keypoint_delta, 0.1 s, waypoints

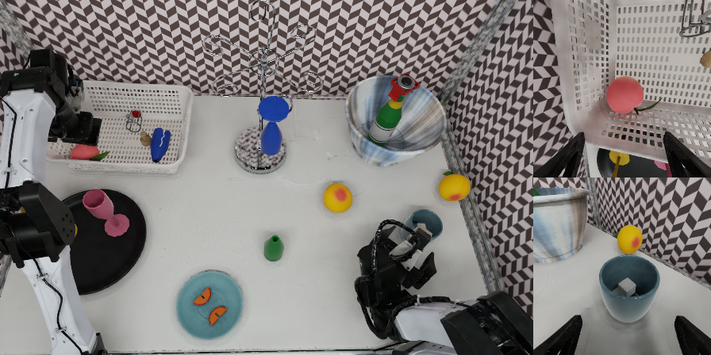R 356 792 278, 64 29 71, 75 -3 -66, 94. L -425 715 497, -20 96 20, 98 20 3, 83. Camera 851, 3 87 49, 100 -3 0

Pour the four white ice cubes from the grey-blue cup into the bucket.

R500497502501494504505497495 L498513504501502500493499494
